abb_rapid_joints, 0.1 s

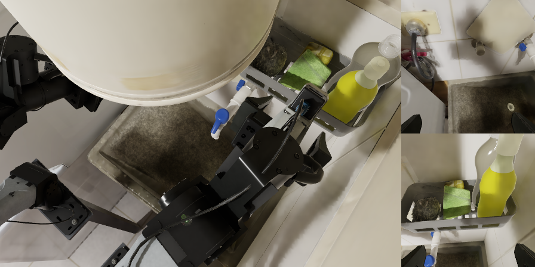R joints -9 70 80 -35 -11 -4, 379 -182 628, 91 4 -42, 4 -100 -2, 92. L joints 18 45 42 -33 16 11, 274 195 483, 83 -2 -55, -2 -100 -1, 92. Camera 143 -201 1124, 24 21 -95, 66 -75 0
T_ROB_R: MoveAbsJ [-8.8,70.2,79.6,-34.7,-10.6,-3.8], vmax, fine, tool0;
T_ROB_R: g_MoveTo 91.6;
T_ROB_L: MoveAbsJ [18.0,44.9,42.4,-32.6,15.9,11.3], vmax, fine, tool0;
T_ROB_L: g_MoveTo 92.1;

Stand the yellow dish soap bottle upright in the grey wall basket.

T_ROB_R: MoveAbsJ [-8.2,69.5,80.3,-34.9,-9.3,-4.2], vmax, fine, tool0;
T_ROB_R: g_MoveTo 92.2;
T_ROB_L: g_MoveTo 92.2;
